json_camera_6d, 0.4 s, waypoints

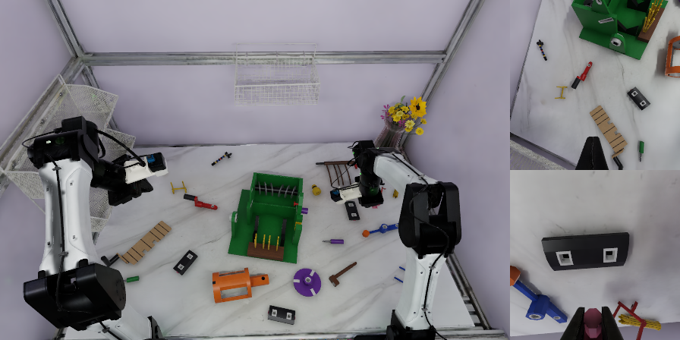R 372 108 981, 23 57 79, -1 -81 59, 13. L -264 44 721, 41 28 87, 29 86 -41, 0. Camera 878, 0 -64 -77
{"right": {"position": [0.372, 0.108, 0.981], "rotation": [-0.974, 0.144, 0.176, -0.013, -0.809, 0.588], "gripper": 0.013}, "left": {"position": [-0.264, 0.044, 0.721], "rotation": [0.864, -0.420, -0.278, 0.288, 0.865, -0.412], "gripper": 0.000}}

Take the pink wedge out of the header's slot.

{"right": {"position": [0.383, 0.134, 1.000], "rotation": [-0.966, 0.182, 0.185, -0.025, -0.776, 0.631], "gripper": 0.000}, "left": {"position": [-0.263, 0.044, 0.721], "rotation": [0.863, -0.420, -0.279, 0.288, 0.864, -0.412], "gripper": 0.000}}
